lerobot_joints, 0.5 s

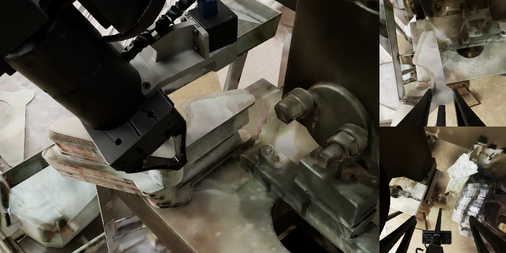R joints -12 78 99 -84 -6 -11, 279 -352 303, 47 1 -88, 1 -100 -1, 93. L joints -34 74 47 -33 -2 -3, 263 139 98, 43 -25 -87, -51 -86 -1, 40. Camera -26 -47 460, 62 34 -70, 49 -87 0
{"right_j1.pos": -12.0, "right_j2.pos": 77.7, "right_j3.pos": 98.8, "right_j4.pos": -83.5, "right_j5.pos": -6.2, "right_j6.pos": -11.0, "right_grip.pos": 100, "left_j1.pos": -34.3, "left_j2.pos": 74.4, "left_j3.pos": 47.0, "left_j4.pos": -33.0, "left_j5.pos": -2.3, "left_j6.pos": -3.2, "left_grip.pos": 43}

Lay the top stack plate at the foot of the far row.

{"right_j1.pos": -12.0, "right_j2.pos": 77.7, "right_j3.pos": 98.8, "right_j4.pos": -83.5, "right_j5.pos": -6.2, "right_j6.pos": -11.0, "right_grip.pos": 100, "left_j1.pos": -29.9, "left_j2.pos": 72.8, "left_j3.pos": 52.1, "left_j4.pos": -40.1, "left_j5.pos": 2.5, "left_j6.pos": 4.3, "left_grip.pos": 31}
